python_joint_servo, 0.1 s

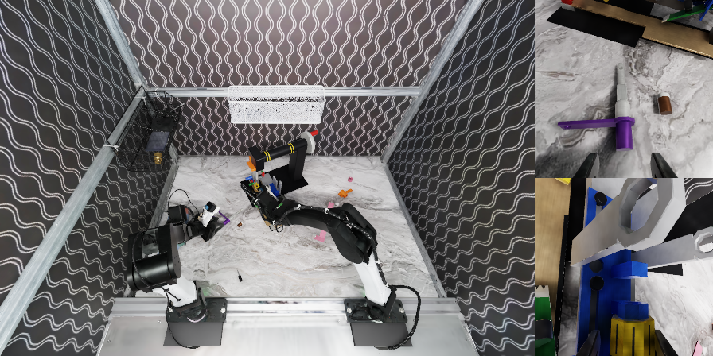R joints 51 125 89 -25 44 2, 404 7 72, 75 -17 -64, 34 -73 59, 39. L joints 18 91 31 0 49 47, 317 273 51, 55 -61 -57, -70 -71 8, 40. Camera -125 62 900, 63 0 -78, 0 -100 0
right.servo_j([0.886, 2.189, 1.545, -0.437, 0.762, 0.030])
right.gripper.move(0.039)
left.servo_j([0.308, 1.584, 0.536, 0.008, 0.851, 0.813])
left.gripper.move(0.040)

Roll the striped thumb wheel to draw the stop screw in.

right.servo_j([0.884, 2.184, 1.567, -0.482, 0.750, 0.054])
right.gripper.move(0.044)
